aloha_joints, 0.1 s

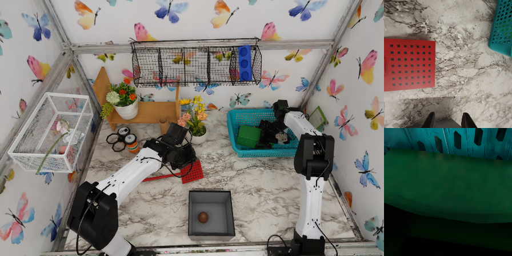R joints -1 136 116 -57 -21 103, 510 -274 41, 22 37 -91, -95 27 -12, 90. L joints -32 91 73 -38 13 -52, 324 60 157, 34 -46 -82, 16 -83 54, 27. Camera -132 63 886, 65 -1 -76, -2 -100 -1
[-0.559, 1.597, 1.267, -0.661, 0.234, -0.899, 0.29, -0.020, 2.378, 2.024, -1.000, -0.373, 1.790, 0.98]

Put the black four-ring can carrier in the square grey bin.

[-0.473, 1.594, 1.313, -0.764, 0.162, -0.841, 0.29, -0.020, 2.378, 2.024, -1.000, -0.373, 1.790, 0.97]
